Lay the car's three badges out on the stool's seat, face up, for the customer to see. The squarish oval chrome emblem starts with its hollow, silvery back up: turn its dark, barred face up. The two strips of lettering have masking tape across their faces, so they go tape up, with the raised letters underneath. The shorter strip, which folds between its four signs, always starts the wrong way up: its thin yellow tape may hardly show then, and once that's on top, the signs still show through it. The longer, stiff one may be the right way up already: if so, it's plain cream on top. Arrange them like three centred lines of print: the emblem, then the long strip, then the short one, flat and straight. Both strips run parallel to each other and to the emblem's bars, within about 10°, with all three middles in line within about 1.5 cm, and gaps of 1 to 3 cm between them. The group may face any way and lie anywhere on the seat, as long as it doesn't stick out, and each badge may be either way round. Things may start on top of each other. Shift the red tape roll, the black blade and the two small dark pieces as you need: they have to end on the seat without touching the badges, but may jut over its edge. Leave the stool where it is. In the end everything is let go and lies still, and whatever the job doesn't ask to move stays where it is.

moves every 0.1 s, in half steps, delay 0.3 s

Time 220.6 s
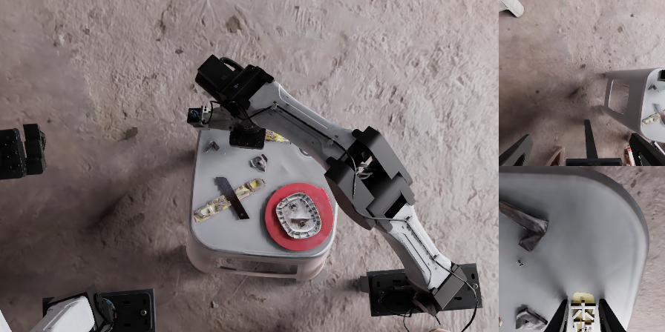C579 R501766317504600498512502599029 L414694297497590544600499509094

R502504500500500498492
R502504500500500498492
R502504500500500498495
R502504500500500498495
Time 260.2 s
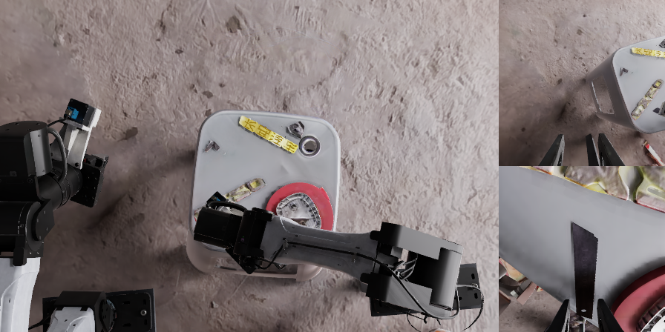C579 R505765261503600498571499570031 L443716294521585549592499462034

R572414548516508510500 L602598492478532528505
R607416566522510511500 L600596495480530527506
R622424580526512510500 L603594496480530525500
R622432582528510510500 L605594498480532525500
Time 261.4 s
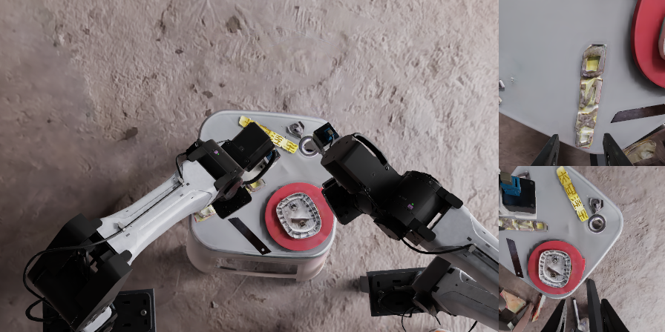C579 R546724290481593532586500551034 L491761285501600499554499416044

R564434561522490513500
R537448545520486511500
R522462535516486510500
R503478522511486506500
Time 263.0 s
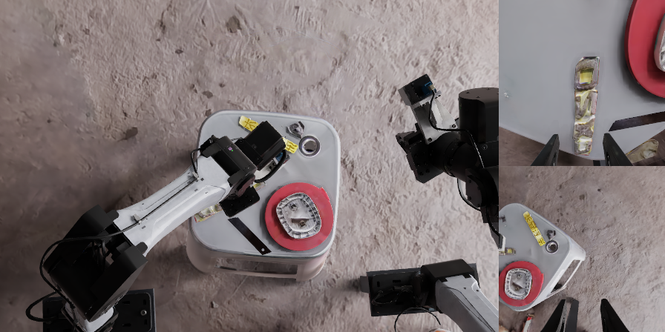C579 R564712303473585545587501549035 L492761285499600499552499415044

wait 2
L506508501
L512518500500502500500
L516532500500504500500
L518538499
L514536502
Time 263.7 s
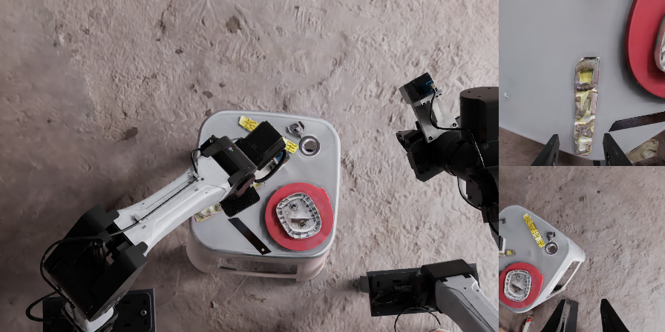C579 R564711303473585546587501549035 L492762285498600498552499415044

L509532503
L504528501
L499526496
L495522495
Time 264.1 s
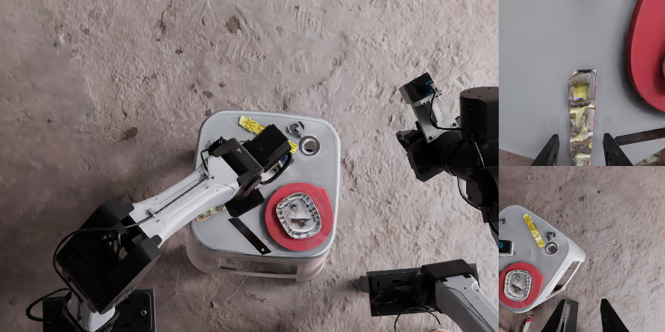C579 R564711303473585546587501549035 L495767285499600498551499414044

L495516493
L495512493
L495512493
L493512493
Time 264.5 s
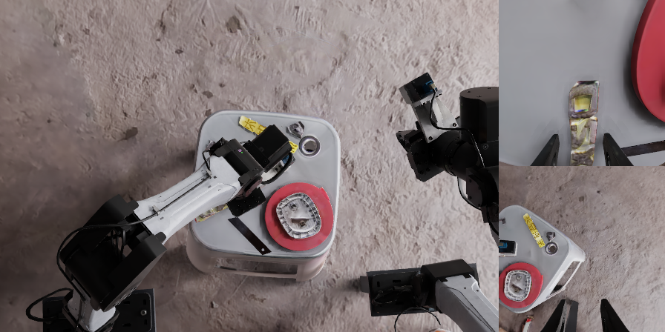C579 R564711303473585546587501549035 L495768286499600499551499414044

L495510493
L497506494
L499504496
L498504498
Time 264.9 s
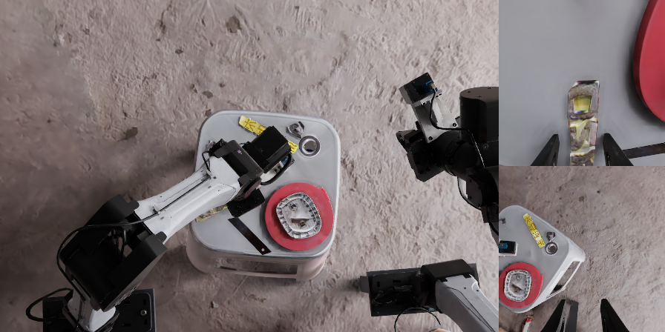C579 R564711303473585546587501549035 L495769285499600499550499414044

L498504498
L498504498
L498504498
L498504498
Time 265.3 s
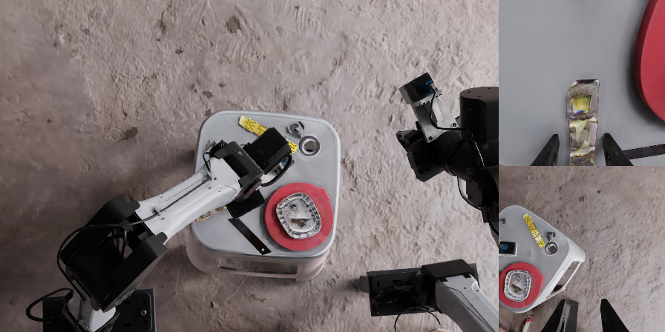C579 R564711303473585546587501549035 L495769285498600499550500413044

L498504498
L498504498
L498504498
hold
L498504498500500500495
L498504498500500500495
L498504498500500500495
L499502496498500498492
L497504496498500498495
L497502496498500500492
L497502496498500500492
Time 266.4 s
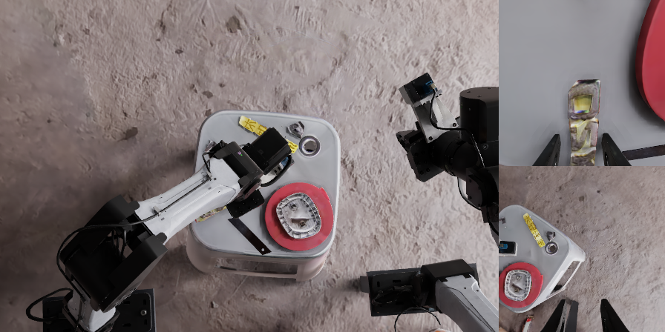C579 R565711303473585546587501549035 L495769285498600500550501413039

L497502496498500500492
L497502496498500500492
L497502496498500500492
L497502496498500500492
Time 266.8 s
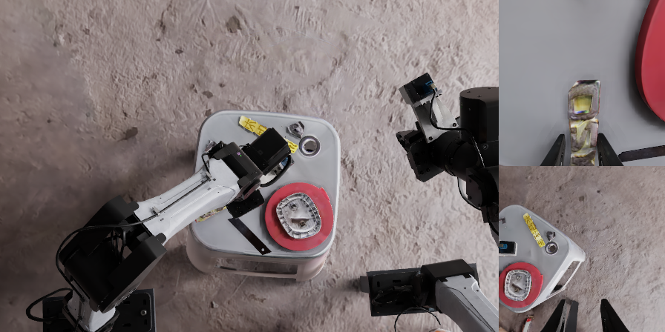C579 R565711303473585546587501549035 L495769285499600500550501413030

L497502496498500500492
L497502496498500500495
L497502496498500500495
R483504495505490505500 L497470496498500500506
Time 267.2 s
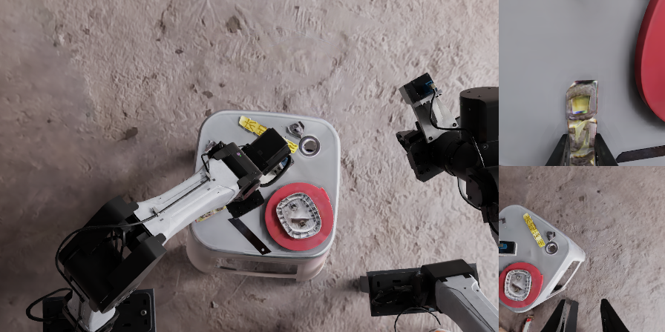C579 R565711303473585546587501549035 L495769285499600500550501413026

R468506487508482513500 L497440496
R442512477514470524508 L503408495502504486500
R422514469517460534508 L508378497508506471500
R408514468522452541509 L518368499518512447500
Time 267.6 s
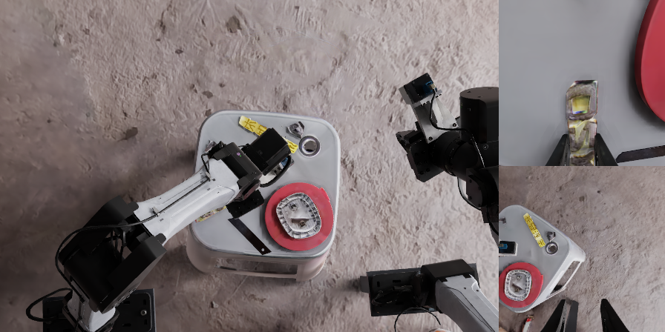C579 R564711303471584546586502551035 L494769285498600500550500413026

R400508471525448545505 L516380500522514432500
R396504471527446544508 L518400497525516425500
R394498472527446546505 L531408505528518419500
R394496470529446546508 L544400509531522414500
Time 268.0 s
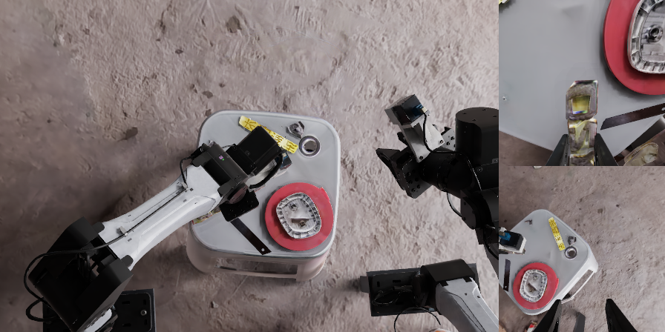C579 R555716297450574545575511565046 L493755282515599502547495412026

R398494467530448548505 L551390514535522410500
R400490467530448550508 L553382514536522407500
R402486467530448550505 L552378512538524405500
R404482466530450550500 L550374511540524405500
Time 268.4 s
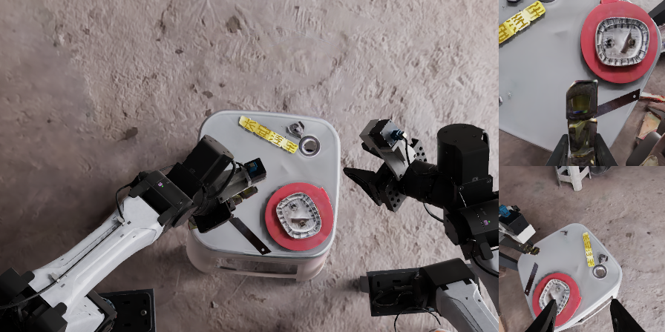C579 R541719292427558536554516583056 L493748279548587508539487409026

R403482464530450552500 L546368509542524405500
R407482462530450552500 L544360507544524404500
R409480461530450552500 L539352504544524402500
R420470464532454550500 L535352505543522408500
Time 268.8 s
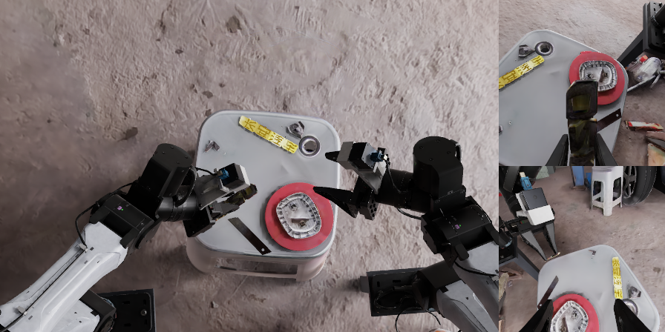C579 R527722287410537522529515595060 L496740278578562512528483406026

R430462464532460550500 L529352502544520414500
R448454467531468544500 L523364503540516429500
R465456469528476536500 L516378502536514442500
R482458474522484527500 L510394502532508459500
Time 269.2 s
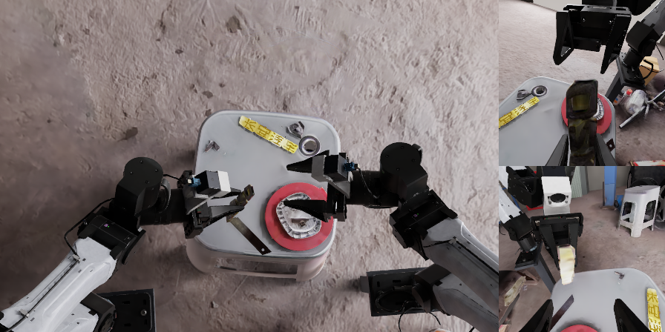C579 R514727284402519502505513599060 L500730278596527511516483403026

R494468477515490518500 L507412503528506471500
R499484480505494509500 L503430504523502480500
R501496482501494504500 L501446504518502485500
R502504484 L501452506514500488500
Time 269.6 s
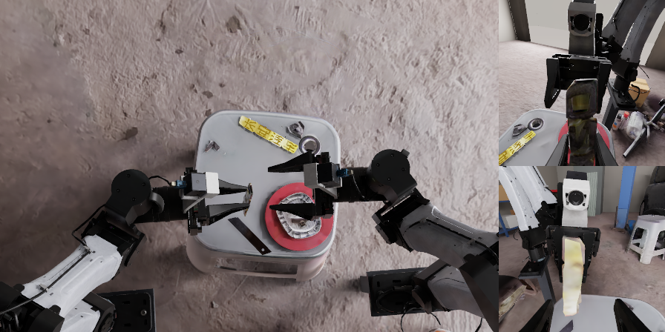C579 R510722282400505495495502600060 L502722278599508508509489401026

R500506484 L501458506513500490500
R500506486 L501464506511500492500
R499506492 L501470506511500494500
R500504498 L501474506509500495500
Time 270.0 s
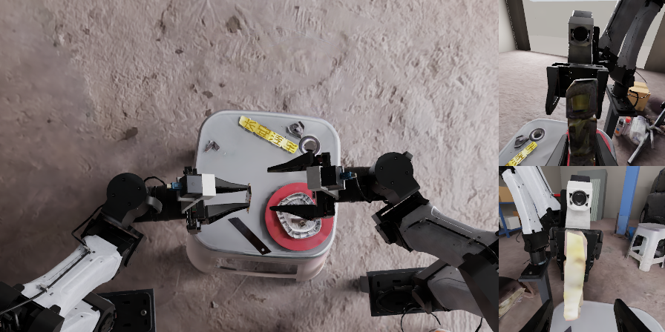C579 R510721281400503494494500600060 L502719278600504508508491401026

L503480504506500497500
L500492502
hold
L500504500
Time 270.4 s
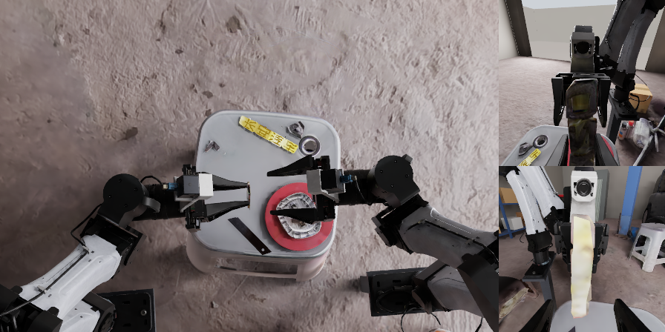C579 R510721280400503493493501600060 L502715278600501508508496400026

L500506502
L500506502
L500506502
L500506500
L500504500
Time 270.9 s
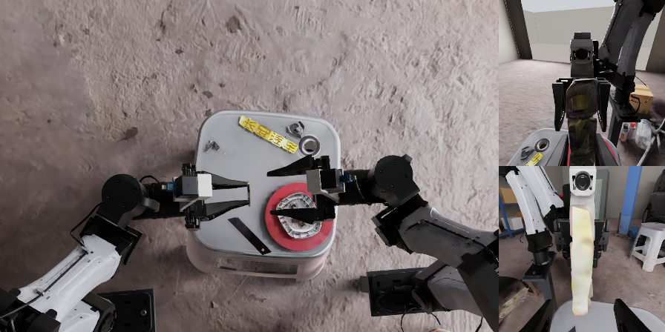C579 R510721280400503492493501600060 L502714278600500508508497400026

hold
hold
hold
hold
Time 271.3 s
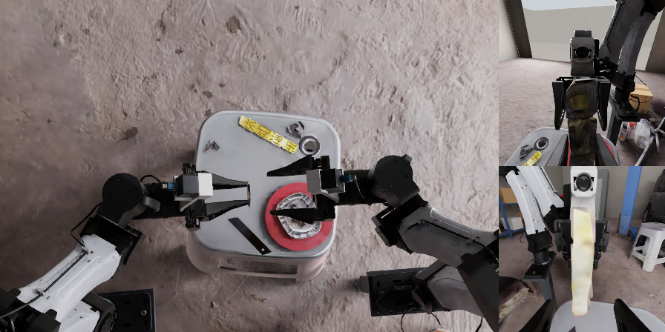C579 R510721280400503492493501600060 L502715278600501508508495400026

hold
R496502499 L504500501
R492502499 L510500500
R484502498 L516500502
R480500501 L523500505
R479496505505504503500 L525504504
R479490511505506505500 L523504507
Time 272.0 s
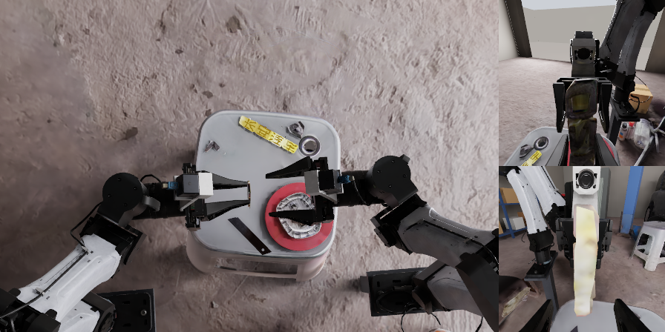C579 R509723279401504490491503600060 L502714278600501507507495400026

R482484515507506505500 L517504505
R484478515509506507500 L513502506
R490476514509506507500 L509500505
R492480513507506505500 L507500503
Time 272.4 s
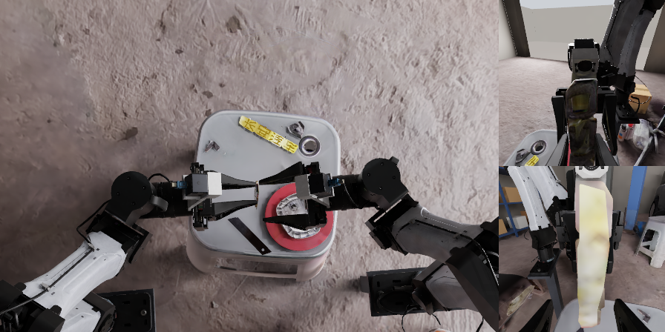C579 R506725277401506489490505599060 L505715278600501507507495400026

R494482513507506505500 L507500503
R496482513507506505500 L506500501
R496482513507504505500 L506500501
R496482513507504505500 L504500501
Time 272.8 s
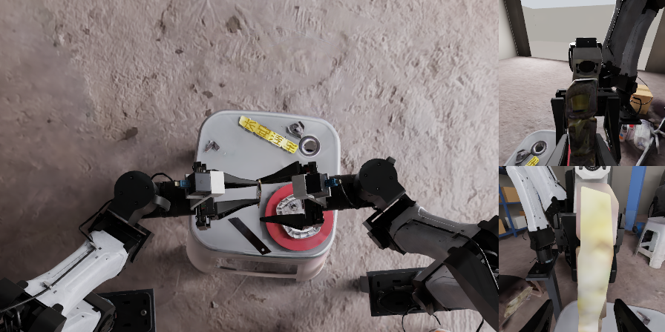C579 R505725278401506490490504599060 L506715279600501507508495400026

R496482511507504505500 L502498502
R499486508505504505500
R501490504
R500494502
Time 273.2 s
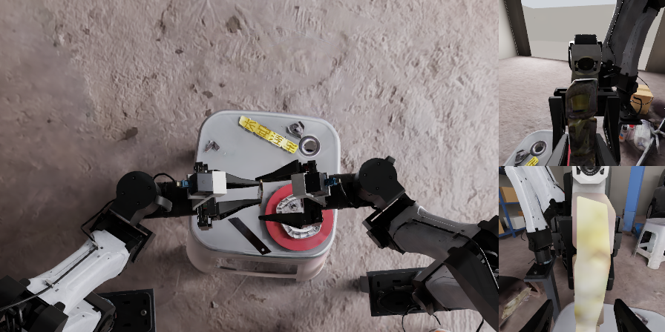C579 R505724279401505491491503600060 L506715279600502508508495400026

hold
hold
hold
R500504500
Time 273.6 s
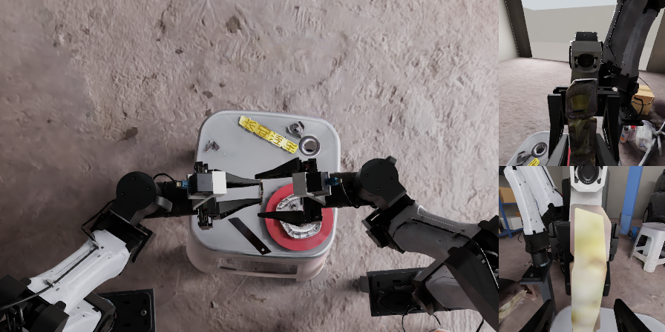C579 R505722279400503493493500600060 L507715279600501508508495400026

R500504500
R500504500
R500504500
R500504500
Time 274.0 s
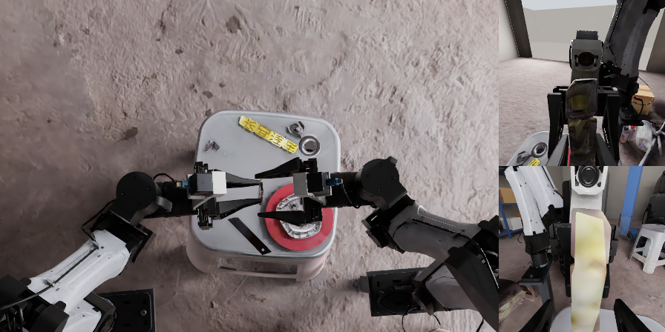C579 R505722279400503493493500600060 L507715279600501508508495400026

R500504500
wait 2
R500502498500500498460
R500502498500500498460
R500502500500500498460
R502502498500498500473
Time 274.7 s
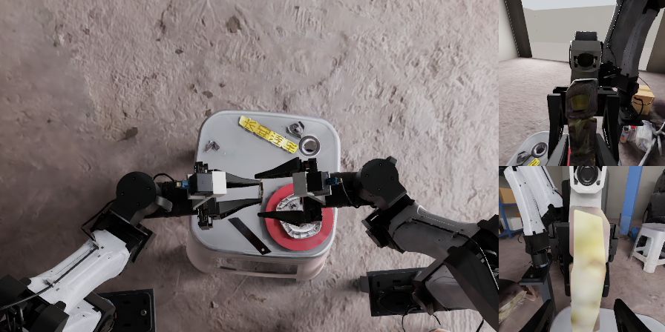C579 R505722279400503493493501600035 L507715279600501508508495400026

R501502496500498500474
R502500498500498500474
R502502498
hold
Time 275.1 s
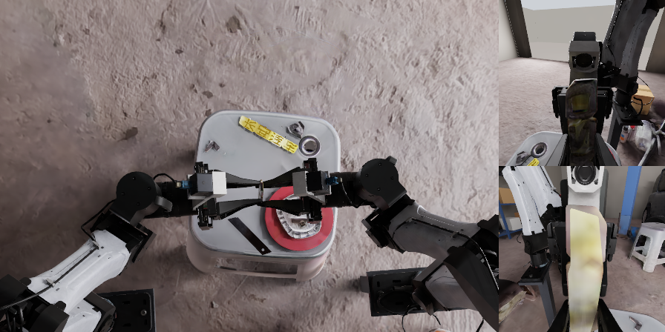C579 R505722280400503493493501600027 L507715279600501508508495400026

hold
hold
R500502498500498500506 L500500502500498500529
L500500502500498500529
L500500500500500500518
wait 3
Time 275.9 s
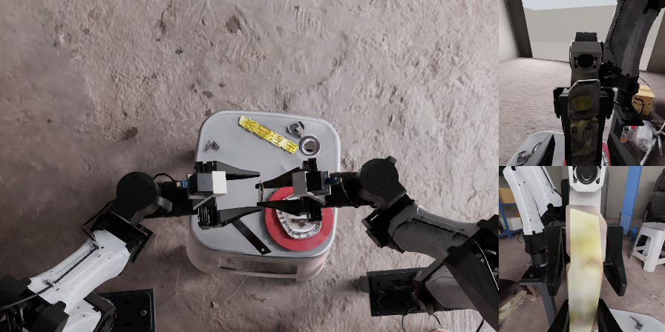C579 R505723279400503493493501600027 L507715279600501508508495400052

R518498501 L479500497
R535498505 L459500496
R537514515497506480500 L427500501492486511500
R530524522494512462500 L405504502483474523500
R512538526492514445500 L396510506471464535500
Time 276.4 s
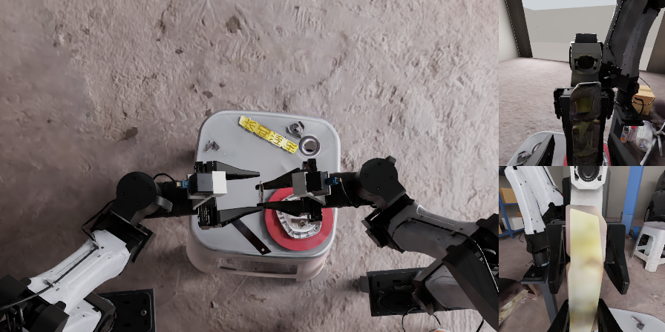C579 R506724280400504492492503600027 L505714280600500509509496400052

R502564538483518430500 L395534512456456545500
R500598542475524415500 L394552522443450551500
R508612537472528409500 L392560521439446554500
R511614531474526407500 L387564515437444554500
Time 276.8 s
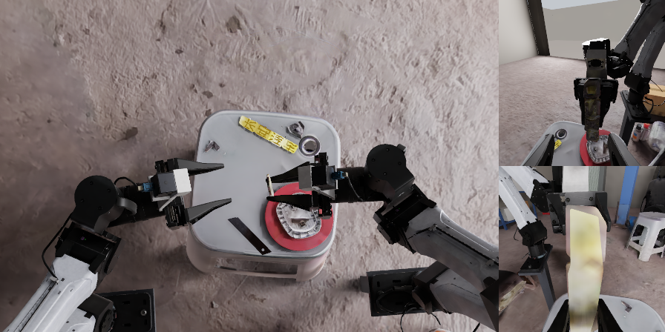C579 R508722284402520498498503600027 L490707283596508527527497404052

R517608532476526407500 L384562510439444552500
R521598533480526408500 L382556506441442552500
R523588533482526410500 L379548504443442551500
R525582533482526412500 L379542504447442551500
